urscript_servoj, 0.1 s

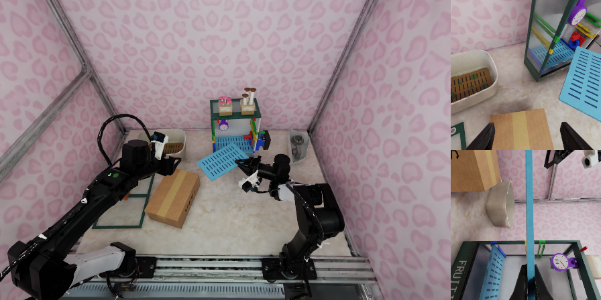R joints 6 95 37 55 -61 -91, 363 -115 192, 39 92 -3, 3 2 100, 6. L joints -22 65 59 -25 6 -4, 336 154 256, 75 -40 -53, -40 -91 11, 71. Camera -145 -62 880, 64 0 -77, 1 -100 0
servoj([0.1098, 1.6547, 0.6499, 0.9569, -1.0574, -1.5965]) # right
rq_move(239) # right
servoj([-0.3764, 1.1385, 1.0215, -0.4332, 0.0972, -0.0698]) # left
rq_move(60) # left

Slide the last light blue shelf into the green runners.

servoj([0.1362, 1.4271, 0.5714, 0.7772, -0.7972, -1.5701]) # right
rq_move(255) # right
servoj([-0.3387, 1.1348, 0.9397, -0.1067, 0.2142, 0.0297]) # left
rq_move(47) # left
